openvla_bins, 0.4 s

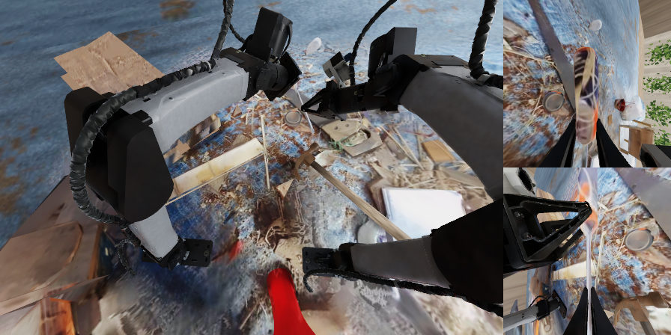R 147 -161 463, -66 -9 75, 74 8 66, 6. L 116 -250 495, 58 -29 76, 63 -43 -65, 27. Camera 554, -3 -37 -93

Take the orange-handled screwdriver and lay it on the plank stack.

130 128 124 128 128 128 143 128 128 129 128 128 128 0
